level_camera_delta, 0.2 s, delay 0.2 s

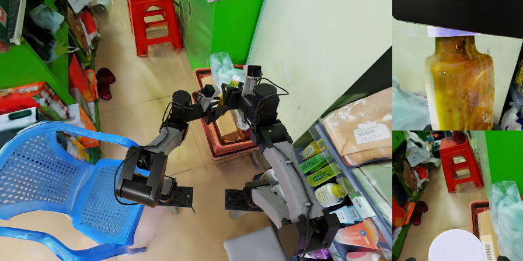R 127 574 476, -34 26 90, 92 27 27, 63. L 108 659 458, 93 9 36, 37 -6 -93, 42. Camera 881, 0 88 47, 100 -1 0

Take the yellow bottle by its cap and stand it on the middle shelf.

R501493502503501500460 L500491500504499499458
